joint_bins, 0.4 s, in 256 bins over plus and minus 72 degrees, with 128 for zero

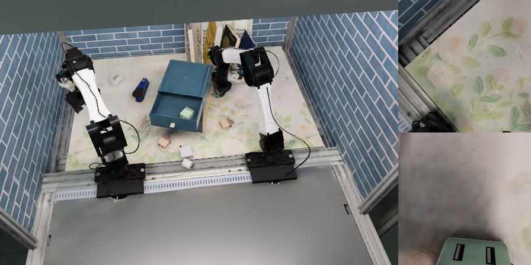R joints 20 125 93 -52 0 91, 410 -158 21, 8 4 -100, -95 -31 -9, 42. L joints 20 62 79 -89 -12 -27, 160 404 262, 19 30 -94, 76 -65 -5, 57. Camera -696 67 1150, 61 -7 -79, -11 -99 0

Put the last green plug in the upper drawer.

128 128 128 128 128 128 78 136 128 128 130 126 127 156
